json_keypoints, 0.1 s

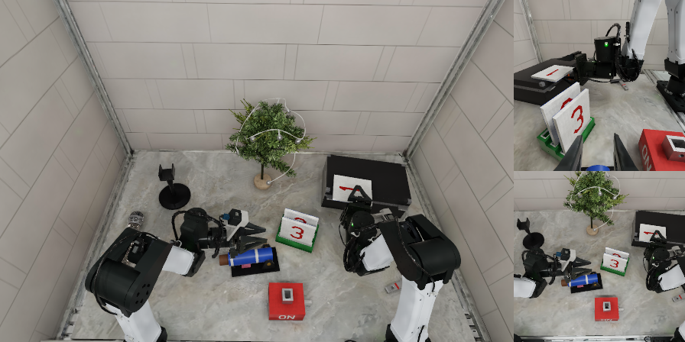R 444 -272 124, 97 -21 -8, 8 -3 100, 73. L 274 33 170, 11 -99 -5, -99 -11 0, 30. Camera -129 54 922, 65 -1 -76, 0 -100 1
{"right": {"points": [327.3, -246.5, 134.6, 440.4, -270.4, 77.9, 447.9, -273.1, 170.9]}, "left": {"points": [260.9, 152.2, 175.9, 248.6, 30.3, 170.5, 298.5, 35.6, 170.4]}}

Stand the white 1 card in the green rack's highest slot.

{"right": {"points": [335.4, -246.4, 127.9, 447.7, -268.8, 68.8, 457.1, -271.2, 162.3]}, "left": {"points": [260.6, 152.3, 175.8, 247.9, 30.4, 170.4, 298.7, 35.8, 170.3]}}
